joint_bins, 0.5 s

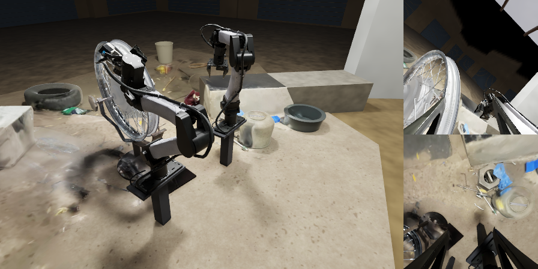R joints -36 70 68 -70 3 19, 200 -401 438, 23 -21 -95, -81 -59 -7, 71. L joints -5 33 33 23 35 -59, 228 135 658, 70 -63 33, -65 -37 67, 75. Camera -580 714 904, 53 -66 -53, -78 -62 0

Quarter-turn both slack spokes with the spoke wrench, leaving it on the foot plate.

105 133 108 143 136 156 188 171 200 139 221 183 44 200
